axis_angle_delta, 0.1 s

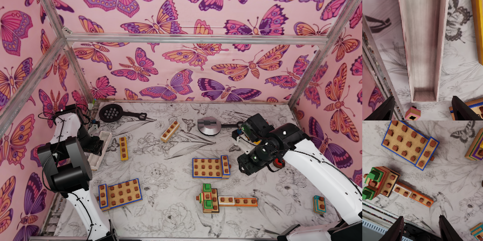R 234 -171 207, 18 9 -98, 50 -87 1, 48. L 359 455 81, 2 0 -100, -16 -99 0, 77. Camera -116 71 879, 64 -1 -77, 0 -100 1

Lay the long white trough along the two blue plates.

right position: 0.0 0.0 0.0; rotation: -0.98 0.07 -0.16 0.1; gripper: 4.9
left position: -0.3 0.0 0.0; rotation: -0.09 1.00 -0.02 0.6; gripper: 7.8
